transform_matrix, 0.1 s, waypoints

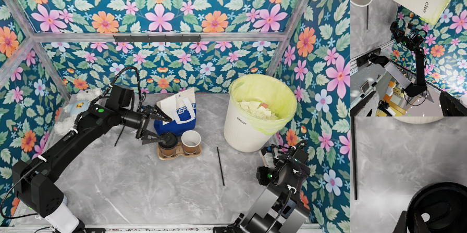R 212 -422 73, 36 14 -92, 4 -99 -14, 11. L 285 -28 319, -16 -94 -30, 35 -34 87, 83. Camera -113 -57 895, 62 -1 -78, -1 -100 0
right matrix: 0.932 0.041 0.361 0.212 -0.012 -0.990 0.143 -0.422 0.363 -0.138 -0.922 0.073; gripper: 0.011
left matrix: 0.923 0.350 -0.161 0.285 -0.034 -0.341 -0.939 -0.028 -0.384 0.872 -0.303 0.319; gripper: 0.083

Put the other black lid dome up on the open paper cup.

right matrix: 0.854 0.104 0.509 0.221 -0.064 -0.951 0.302 -0.364 0.516 -0.291 -0.806 0.119; gripper: 0.000
left gripper: 0.082
